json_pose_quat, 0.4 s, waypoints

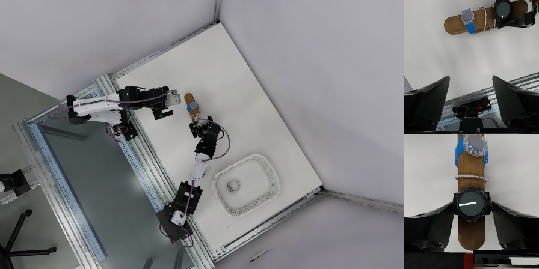R 358 83 79, 13 83 -55, 99 -15 1, 70. L 243 217 214, 53 -19 -83, -34 -94 0, 84. Camera 246 -106 1397, 7 10 -99, 86 -51 1
{"right": {"position": [0.358, 0.083, 0.079], "rotation": [0.308, -0.666, -0.575, -0.361], "gripper": 0.070}, "left": {"position": [0.243, 0.217, 0.214], "rotation": [0.049, 0.942, -0.166, 0.289], "gripper": 0.084}}

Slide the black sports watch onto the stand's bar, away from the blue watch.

{"right": {"position": [0.360, 0.083, 0.079], "rotation": [0.305, -0.666, -0.575, -0.364], "gripper": 0.056}, "left": {"rotation": [0.049, 0.941, -0.166, 0.289], "gripper": 0.085}}
